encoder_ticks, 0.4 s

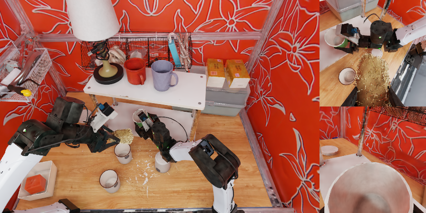R joints 42 109 52 48 9 -13, 407 31 154, 83 54 -15, 56 -79 25, 74. L joints -32 67 88 -69 23 8, 204 106 329, 31 -66 -68, -79 -58 21, 40. Camera -126 -55 882, 64 0 -76, -1 -100 -1
2528,3288,2641,2594,2152,1902,74,1688,2813,3054,1260,2315,2144,40

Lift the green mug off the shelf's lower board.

2564,3129,2491,2668,2213,1739,63,1688,2813,3054,1260,2315,2144,30
